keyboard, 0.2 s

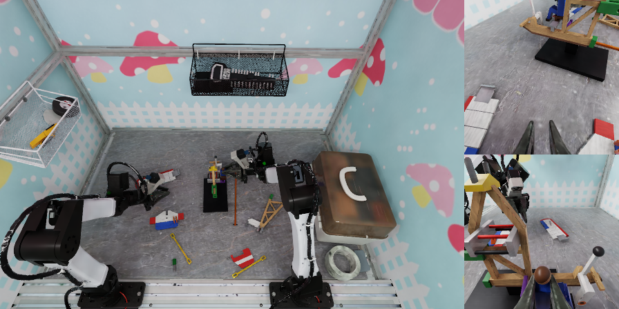R -24 780 541, -99 9 -6, -6 1 100, 14. L -255 814 462, 75 47 46, 52 1 -86, 16. Camera 883, 1 78 63, 100 -1 0

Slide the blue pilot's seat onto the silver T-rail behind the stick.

R> a5 x14
